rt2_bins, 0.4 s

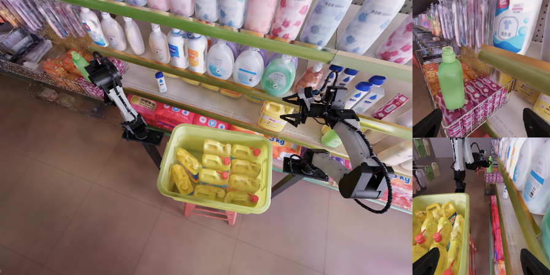R 149 -228 397, 6 97 -22, 100 -7 -3, 93. L 266 721 300, 73 69 -3, 69 -73 4, 93. Camera -407 -17 1077, 45 10 -89, 22 -98 0

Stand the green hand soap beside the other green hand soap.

0 128 128 128 128 128 128 1 126 165 106 126 133 145 0
